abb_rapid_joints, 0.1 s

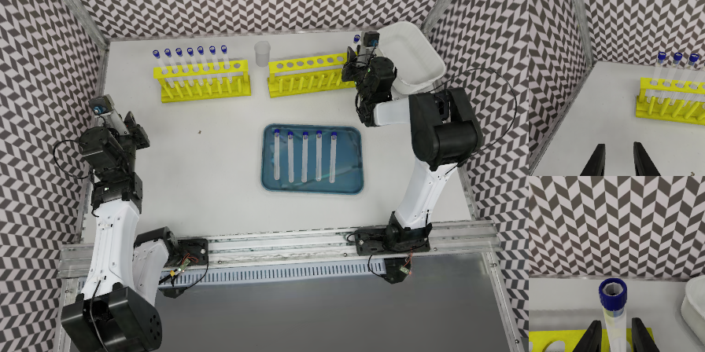R joints 6 119 57 54 2 1, 551 -250 130, 98 7 -17, 7 -100 -1, 26. L joints 13 51 25 6 3 1, 322 377 198, 92 18 -34, 19 -98 0, 25. Camera -46 52 836, 30 -2 -95, -6 -100 0
T_ROB_R: MoveAbsJ [6.4,119.2,56.7,53.7,2.4,0.7], vmax, fine, tool0;
T_ROB_R: g_MoveTo 26.1;
T_ROB_L: MoveAbsJ [13.5,50.5,25.3,6.3,2.6,0.6], vmax, fine, tool0;
T_ROB_L: g_MoveTo 25.2;

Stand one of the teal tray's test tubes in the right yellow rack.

T_ROB_R: MoveAbsJ [6.7,114.1,53.8,52.0,2.7,0.5], vmax, fine, tool0;
T_ROB_R: g_MoveTo 25.3;
T_ROB_L: g_MoveTo 25.0;
